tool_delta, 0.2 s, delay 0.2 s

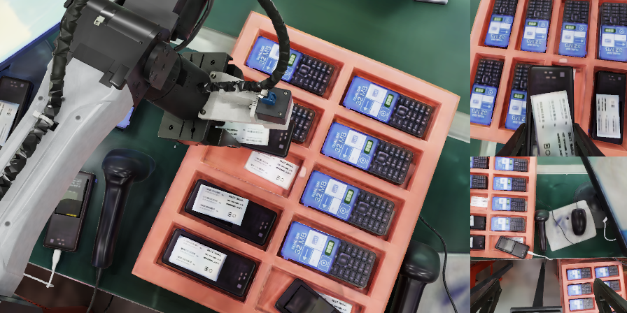R 209 493 -81, 18 88 44, 93 -1 -36, 93. L 1 661 206, 54 84 -9, -26 6 -96, 46. Camera 815, 0 97 24, 100 0 0

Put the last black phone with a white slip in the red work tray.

R500500500 L493519531483503509489
